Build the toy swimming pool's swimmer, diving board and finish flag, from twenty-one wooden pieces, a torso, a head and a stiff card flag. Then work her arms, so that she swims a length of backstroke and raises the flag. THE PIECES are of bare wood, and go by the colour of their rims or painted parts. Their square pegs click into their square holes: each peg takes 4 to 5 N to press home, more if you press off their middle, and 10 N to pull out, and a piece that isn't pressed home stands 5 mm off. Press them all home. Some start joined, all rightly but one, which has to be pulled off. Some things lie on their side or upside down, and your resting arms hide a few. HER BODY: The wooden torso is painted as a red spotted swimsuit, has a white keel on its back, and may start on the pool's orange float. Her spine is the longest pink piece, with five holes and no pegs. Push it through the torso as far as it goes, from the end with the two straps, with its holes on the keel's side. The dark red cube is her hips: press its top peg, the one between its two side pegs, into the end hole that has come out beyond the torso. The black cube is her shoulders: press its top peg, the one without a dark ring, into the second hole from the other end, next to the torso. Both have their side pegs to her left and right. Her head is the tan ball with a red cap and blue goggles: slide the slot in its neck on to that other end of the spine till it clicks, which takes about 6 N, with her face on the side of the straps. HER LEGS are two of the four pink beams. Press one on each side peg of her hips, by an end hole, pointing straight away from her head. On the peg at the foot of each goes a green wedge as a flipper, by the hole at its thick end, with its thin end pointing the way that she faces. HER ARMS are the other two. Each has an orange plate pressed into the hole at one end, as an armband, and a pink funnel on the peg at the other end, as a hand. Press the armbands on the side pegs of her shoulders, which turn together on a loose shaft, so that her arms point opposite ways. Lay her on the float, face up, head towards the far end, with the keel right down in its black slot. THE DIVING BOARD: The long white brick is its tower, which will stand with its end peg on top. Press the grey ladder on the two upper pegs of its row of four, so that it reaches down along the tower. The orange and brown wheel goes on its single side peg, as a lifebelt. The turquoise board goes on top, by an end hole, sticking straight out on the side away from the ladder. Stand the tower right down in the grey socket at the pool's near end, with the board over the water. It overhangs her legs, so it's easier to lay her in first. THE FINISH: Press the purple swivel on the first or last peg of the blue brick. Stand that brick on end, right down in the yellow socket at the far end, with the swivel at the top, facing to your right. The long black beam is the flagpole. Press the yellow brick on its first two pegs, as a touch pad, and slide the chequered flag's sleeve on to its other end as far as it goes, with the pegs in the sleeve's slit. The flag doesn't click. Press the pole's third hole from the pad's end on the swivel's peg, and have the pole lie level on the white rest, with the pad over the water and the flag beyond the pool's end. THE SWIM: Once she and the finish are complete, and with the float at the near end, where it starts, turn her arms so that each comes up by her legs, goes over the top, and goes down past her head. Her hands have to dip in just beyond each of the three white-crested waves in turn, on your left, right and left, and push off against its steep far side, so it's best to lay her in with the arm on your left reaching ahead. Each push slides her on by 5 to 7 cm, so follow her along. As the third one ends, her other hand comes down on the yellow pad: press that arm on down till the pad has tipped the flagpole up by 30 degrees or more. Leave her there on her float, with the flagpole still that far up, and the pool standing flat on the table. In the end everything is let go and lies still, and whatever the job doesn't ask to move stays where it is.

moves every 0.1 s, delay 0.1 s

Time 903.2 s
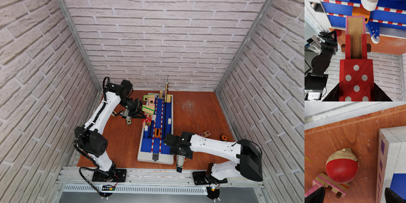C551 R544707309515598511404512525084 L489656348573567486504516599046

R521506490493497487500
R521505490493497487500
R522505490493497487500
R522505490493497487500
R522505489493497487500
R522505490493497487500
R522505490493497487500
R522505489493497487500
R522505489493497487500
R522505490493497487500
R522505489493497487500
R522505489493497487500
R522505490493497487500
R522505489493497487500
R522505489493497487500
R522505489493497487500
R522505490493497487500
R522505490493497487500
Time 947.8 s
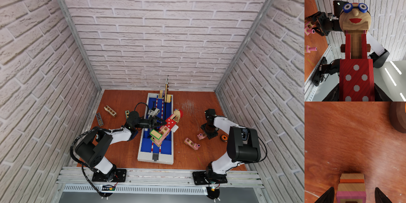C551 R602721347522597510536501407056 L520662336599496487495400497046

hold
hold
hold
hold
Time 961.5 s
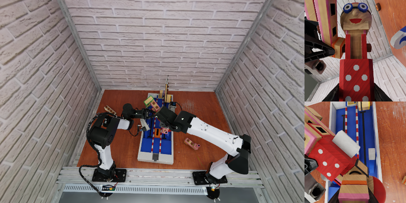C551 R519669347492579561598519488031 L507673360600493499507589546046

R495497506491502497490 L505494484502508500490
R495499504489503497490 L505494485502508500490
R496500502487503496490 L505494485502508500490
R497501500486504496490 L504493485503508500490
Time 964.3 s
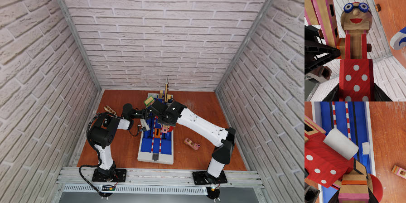C551 R519671348504589546598505481031 L508673360600493499507589545046

R503505498497500499490 L502493495503503498490
R502499497498499500490 L501497499501501499490
R502496497499499501490 L500500501499500500490
R501494496 L499504502498500501490
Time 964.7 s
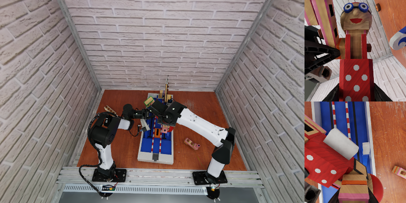C551 R519671348504589546598505481031 L508674360600492499507589545046

R501491496499499502490 L499507503496499501490
R501489496500499503490 L500509503495498501490
R501489495500498503490 L500510503495498501490
R501489495500498503490 L500509503495498501490
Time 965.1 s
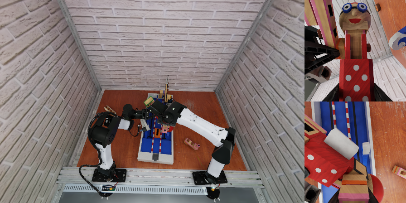C551 R519671348504589546598505481031 L508674360600492499507589546046

R501489496500499503490 L500509503495498502490
R501491496 L501507502496499501490
R502493496499499502490 L501504500497500501490
R502495497 L502501499498501501490
R502495497 L502501499
R502495496 L501501499
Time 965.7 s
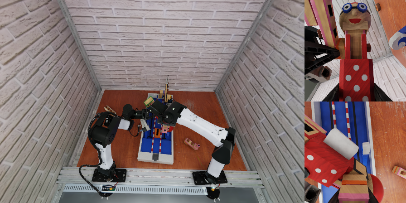C551 R519672348504589546598505481031 L508674360600492499507589545046

R502494496
R501494496
R502493496
R501493496
R502493496
R502493496
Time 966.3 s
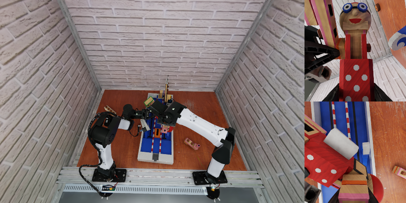C551 R519672348504589546598505481031 L508675360600493499507589545046

R502493496
R501493496
R502492497
R502492497
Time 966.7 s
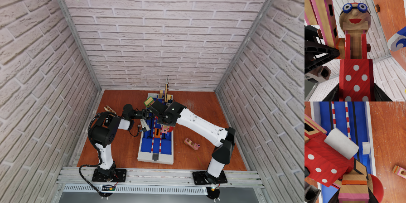C551 R519672348504589545598505481031 L508675360600493499507590544046

R501492497
R501492497 L500498500
R501492497 L500498500
R502492497 L500498500
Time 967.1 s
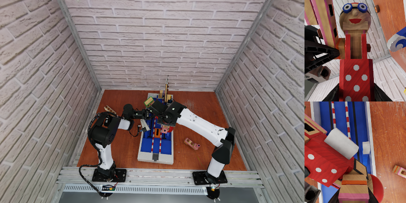C551 R519672348504589545598505481031 L508675360600493499507590543046

R502492497 L500498500
R501492497 L501498500
R501492497 L501498500
R501492497 L500498500
R502492497 L500498501
R502492497 L500498501
R501492497 L500498500
R501492497 L500498500
R501492497 L500498500
R502492497 L500498500
R501496497499499500490 L500497500
R500499498 L500496500
R500499498 L500496500
R500499498 L500496500
R500499498499499500514 L500496500
R500499498499499500511 L500497500
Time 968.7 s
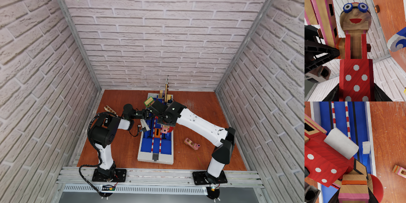C551 R519672348504589545598505481031 L508675360600494499506590543046

R500499498499500500510 L500497500
R500499498 L500496500
R500499498 L500495500503500499490
L500495500503500498490
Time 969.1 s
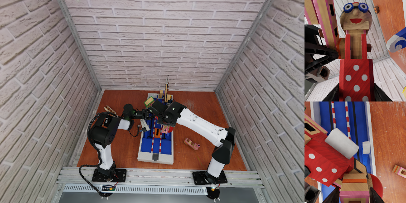C551 R519672348504589545598505481042 L508676360600494499506591542046

R500484490 L500495500503500498490
R499468483 L500495500503500499490
R500461480 L500496500
R501468477498499497500 L500497500
R506489482495499493514 L500496500
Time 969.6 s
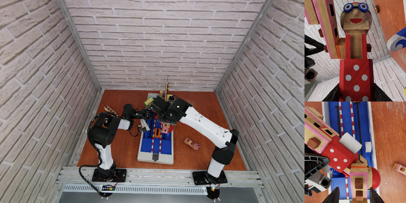C551 R518658344497588548598513482042 L508675360600494499506590543046

R507503488494499491514 L500496500
R507511493495499491508 L500496500
R504512495495499492500 L500496500
R503511497496497493500 L500496500
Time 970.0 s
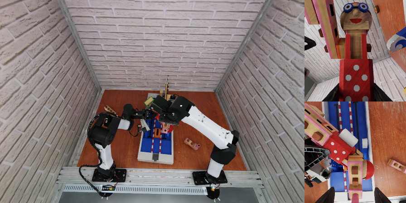C551 R520656341501589545598508483055 L508675360600494499506590543046

R504512499496496493500 L500496500
R511521503493490490500 L500496500
R519530506490485487500 L500496500
R530541508485477485500 L500496500
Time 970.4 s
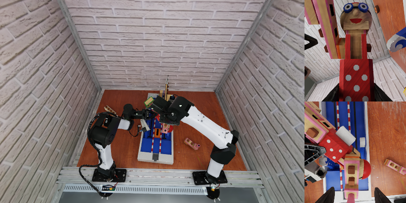C551 R523661341506591541599499488055 L508675360600494499506590543046

R535542508484471486500 L500496500
R538543504483465489500 L500497501
R544554499480462486500 L500495498
R547565494477461486500 L500495497502502498490
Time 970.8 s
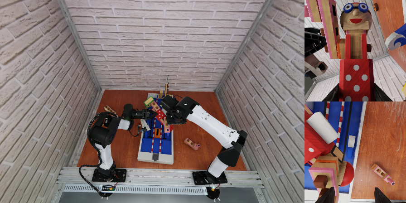C551 R538673343509596528598487514055 L508675361600493500506589544046

R537559492479458493500 L500498498
R532549487482458501500 L493494505498499500490
R530544484485458505500 L487490511497496500490
R525540483487462507500 L479482517497493501490
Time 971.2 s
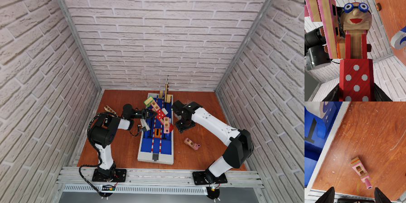C551 R554691339510599508586487549055 L507672361600492499508588547046

R519537482489465508500 L472477522496490501490
R510530486492471508500 L474480522495491501490
R505526488494477508500 L478486519494492501490
R501521491496483507500 L485495516492494501490
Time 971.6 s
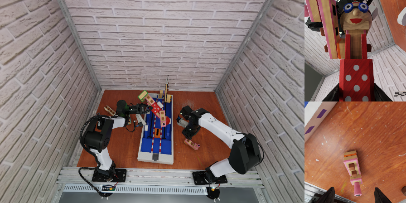C551 R561701334505600501571496570055 L499662367599490508504585552046

R500518492496487506500 L488500513491495501490
R498515493497491505500 L490500512491496501490
R497514494498494504500 L491499511492496501490
R497512494498496504500 L492499509493497501490
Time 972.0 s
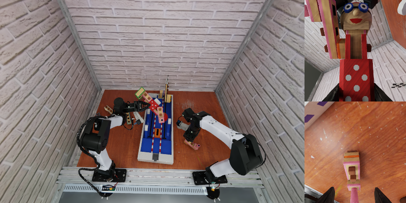C551 R562706333503600499564498577055 L495660369599491512502587550046

R497511495498497503500 L493501508494497501490
R497509495498498503500 L494502507494498501490
R497509495497498503500 L495503507494498500490
R498508494497499502500 L496503506495498500490
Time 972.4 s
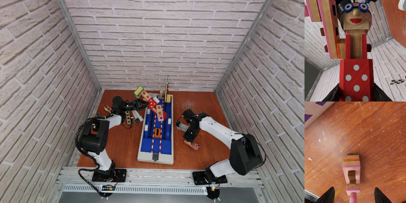C551 R562708333502600501563498578055 L494658371599492514501587548046

R498507494496499502500 L498504505495498500490
R498506493496499502500 L498504504496499500490
R498506492496499502500 L498504504496499500490
R499506492496499502500 L498504504496499500490
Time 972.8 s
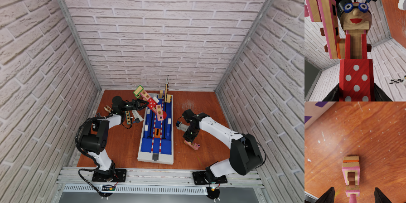C551 R562708334502600501563498578055 L494658371599492514501588548046

R499506492496499502500 L498504504496499500490
R499506492496499502500 L498504504496499501490
R499506492496499502500 L498504504497499501490
R499506492496499502500 L499504504497499501490
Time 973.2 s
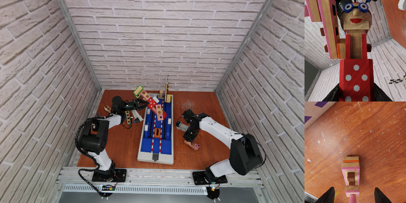C551 R562708333502600501563498578055 L493658371599492514500588547046

R499505493496499502500 L499503503
R498502496497499501500 L499503503
R498501498 L499503503
R499501498 L499502503
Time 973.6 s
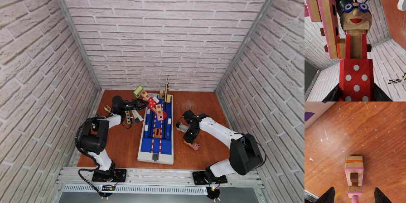C551 R562709332500600499562501578055 L493659371599492514500589546046

R499501498 L499502503
R499501499 L499502503
L499503502
R499501499 L499503502
R499501498 L499502502
R499501498 L499502502
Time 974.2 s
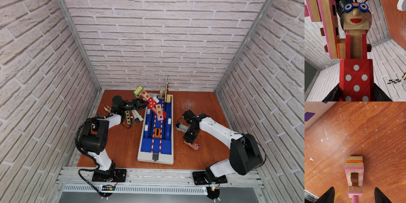C551 R562709332500600499562501578055 L493659371599493514500589546046

L499502502
L499502502
L499502502
L499501502
hold
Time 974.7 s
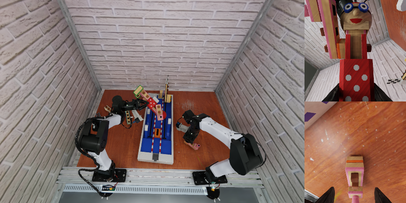C551 R562709332500600499562501578055 L493659372599493515500589545046

hold
hold
hold
hold
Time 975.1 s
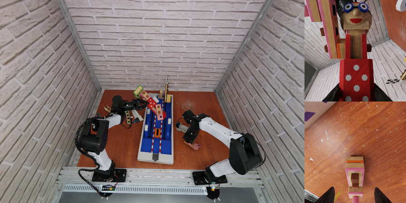C551 R562709332500600498562502578055 L493659372599493515500589545046

hold
R501508500
R501516499500499500500
R502520498
R501521498
R500517500
R499514502
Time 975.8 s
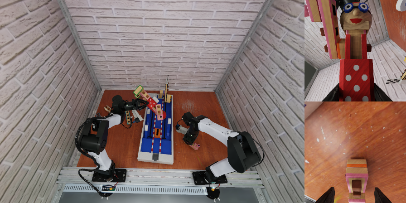C551 R562715331501600496562503578055 L493659372599493515500589545046

R500511501
R500510500
R500511499
R501512498
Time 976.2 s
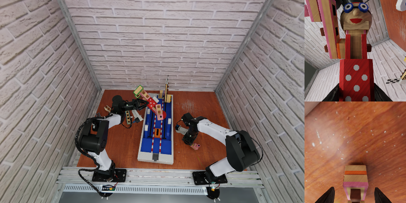C551 R562717331500600497562502579055 L493659372599493515499589545046

R501513498
R501510499
R501507499
R501505499
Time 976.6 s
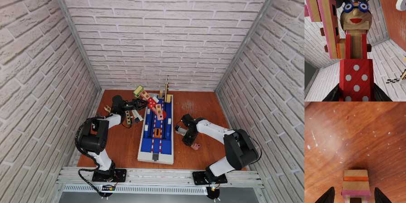C551 R562720331500600497562502579055 L493659372599493515499589545046

R501504498
R501504497
R501504497
R502504497
R502504497
R502504497
R502504497
R502504497
R502504497
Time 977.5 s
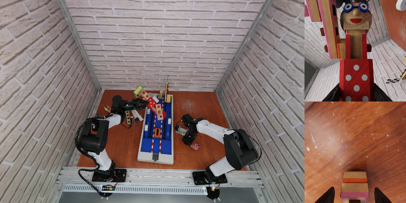C551 R562720332500600498562502579055 L493659372599493515499589545046

R501503497
R501502498
hold
hold
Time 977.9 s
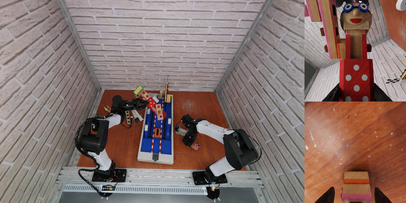C551 R562721331500600497561502579055 L493659372599493515499589545046

R500500500500500500460
R500500500500500500460
R500500500500500500463
R500500500500500500470
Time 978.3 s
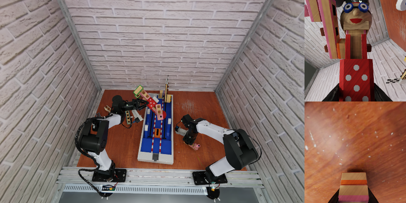C551 R562721331500600497561502579031 L493659372599493515499589545046

R500500500499500500470
R500500500499500500470
hold
hold
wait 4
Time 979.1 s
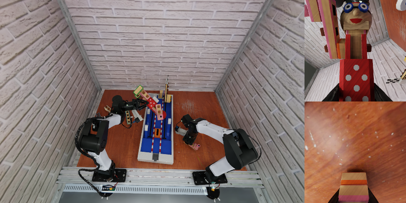C551 R562721331501600497561502579031 L493659372599493515499589545046

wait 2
R500488500 L494489496504495498490
R500477500 L488478492508490497490
R496465501500504502490 L482469487500485493490
R493457501500507504490 L480468485490482489490
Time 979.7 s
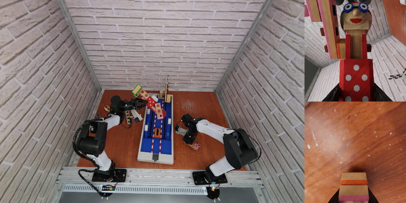C551 R562718332500600495561504579031 L490653370597490522498587550046

R489457498498514507490 L484477489477484486490
R486460495496520509490 L486487495467485484490
R484464492493524510490 L489497501459487484490
R482466492491526510490 L490504503455488483490
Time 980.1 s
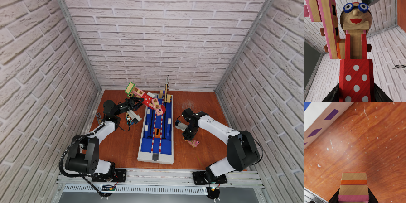C551 R557707333491599494571511570031 L486641364591483537504594534046

R481466493490528511490 L492508503453489483490
R480466493489528511490 L493511503453490483490
R480468492487528510490 L495514502453491483490
R479469492486528510490 L495515502453491483490
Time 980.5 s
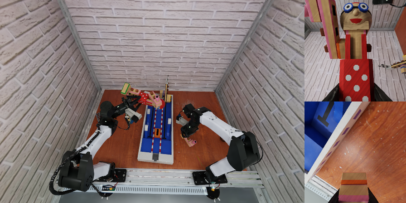C551 R551698334478597490583524550031 L483637362585487552517599497046

R479470492485527510490 L496515501454491482490
R479471492484527509490 L496511501456491482490
R479470493483527509490 L497506500458490482490
R478469493482526509490 L497501499460489482490
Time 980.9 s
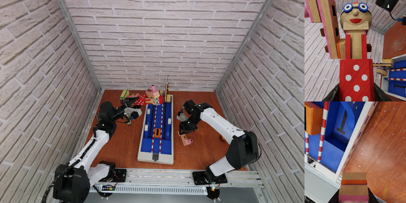C551 R544690334465593485589538525031 L481640361578500563533585459046

R478469493481526509490 L498498497462488481490
R478468493480525508490 L498498496463488481490
R478468493479525508490 L499500496463487481490
R478468493478524508490 L499500496464486481490
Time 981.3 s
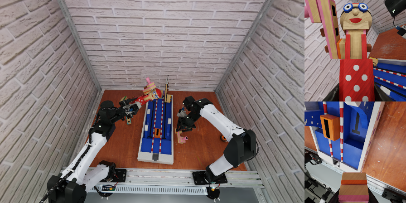C551 R538682334453586480588547497031 L480639359570513571552559438046

R478468492477523507490 L499500494465484480490
R478467492476523507490 L499499493467482480490
R478467493476522506490 L498498493469480479490
R478466492475521506490 L498497494471478479490
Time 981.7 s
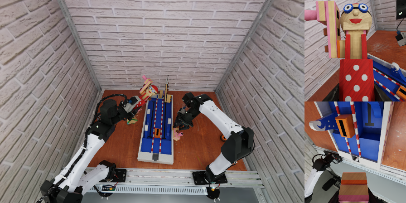C551 R531674335442578476581550469031 L480640356560529575571526434046

R478466492474520506490 L497497494474476478490
R478466492473520506490 L498497493476474477490
R477466491473519506490 L498495492479473475490
R477466491472518505490 L498494491482471474490
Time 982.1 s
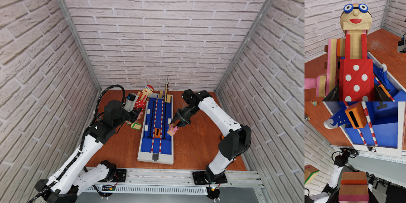C551 R526665336432568472569546444031 L480641352548542577586495449046

R476465491472516505490 L499496488485469472490
R475465491471515505490 L500496485488468470490
R477467490472513504490 L504503474488472472490
R479468490472512504490 L507511466486475475490
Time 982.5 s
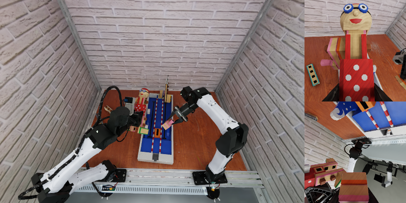C551 R519657337424557468557534425031 L482642343539546580591468474046

R481472490475510503490 L513521460482480481490
R483475490478508503490 L516530458478483488490
R485480489482506502490 L518533461476484493490
R486483490485505502490 L519533463476484495490
